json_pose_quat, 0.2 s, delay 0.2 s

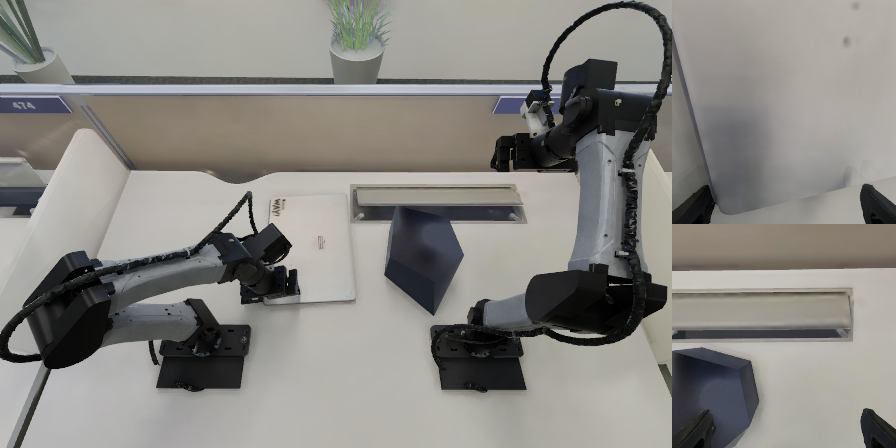R 280 -353 305, 45 0 -89, 0 -100 0, 93. L 104 150 29, 0 -25 -97, 9 -96 25, 93. Camera -179 8 831, 52 0 -86, 0 -100 0
{"right": {"position": [0.280, -0.353, 0.305], "rotation": [0.000, 0.973, -0.001, 0.230], "gripper": 0.093}, "left": {"position": [0.104, 0.150, 0.029], "rotation": [0.125, 0.991, 0.045, -0.004], "gripper": 0.093}}

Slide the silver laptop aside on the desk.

{"left": {"position": [0.137, 0.144, 0.068], "rotation": [0.127, 0.990, 0.065, 0.010]}}
